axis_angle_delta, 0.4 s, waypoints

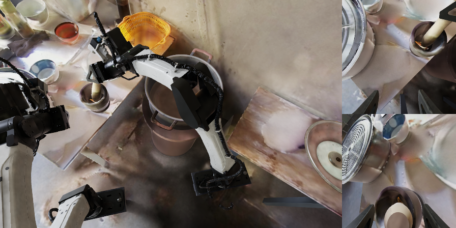R 438 168 133, 19 77 -61, 58 -59 -56, 66. L 265 277 185, 56 2 -83, 4 -100 0, 55. Camera -28 4 727, 40 -13 -91, -20 -98 5

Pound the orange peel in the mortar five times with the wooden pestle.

right position: 0.0 0.0 0.0; rotation: -0.55 -0.73 0.41 0.2; gripper: 2.4
left position: 0.0 0.0 0.0; rotation: -0.58 0.06 0.81 0.1; gripper: 5.6
